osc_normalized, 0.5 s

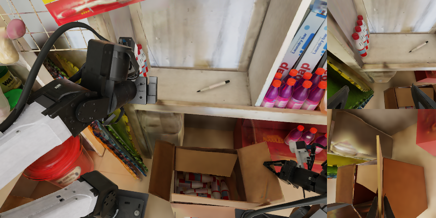R 241 -254 381, 52 69 -50, 7 -62 -78, 7. L 275 172 706, 84 0 -55, -1 -100 -1, 92. Camera -85 1 1038, 63 19 -75, 18 -98 -10

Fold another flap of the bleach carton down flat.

[-0.006, -0.160, 0.001, 0.003, 0.003, -0.110, 1.00, 0.000, 0.000, 0.000, 0.000, 0.000, 0.000, -1.00]
